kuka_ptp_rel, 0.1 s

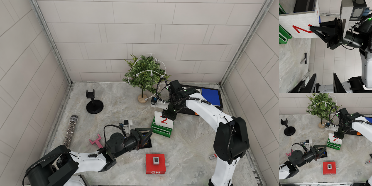R joints 25 108 92 -58 -16 -43, 361 -89 149, 13 35 -93, -94 34 0, 9. L joints -47 80 19 57 9 -92, 237 -3 198, 53 -84 -6, 7 -3 100, 30. Camera -129 54 922, 65 -1 -76, 0 -100 1

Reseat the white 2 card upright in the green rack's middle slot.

R: PTP_REL {A1 0.08, A2 -0.02, A3 -0.40, A4 0.41, A5 0.02, A6 0.08}
R: GRIP(0.0)
L: GRIP(31.0)
